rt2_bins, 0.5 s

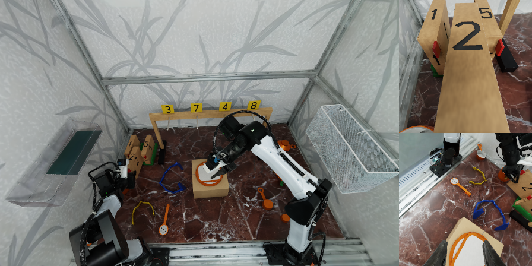R 247 22 288, -26 67 -69, 79 56 24, 39. L 351 421 96, 83 -8 -55, -8 -100 2, 28. Camera -54 50 869, 65 1 -76, -2 -100 -3

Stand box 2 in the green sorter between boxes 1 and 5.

0 128 128 128 128 128 128 147 164 125 121 128 128 128 255
